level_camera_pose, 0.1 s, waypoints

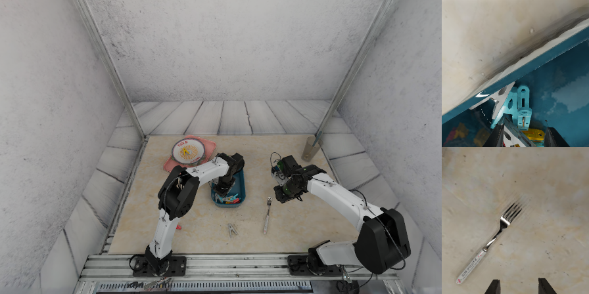R 260 758 384, -8 98 18, 94 1 35, 32. L 6 826 444, -6 100 2, 55 1 84, 33. Camera 879, -1 74 67, 100 1 0
R565690346492598518594501535032 L501707361494600502555501584033

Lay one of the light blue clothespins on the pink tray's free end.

R565690346493598519594500534033 L501710361494600503556501583033
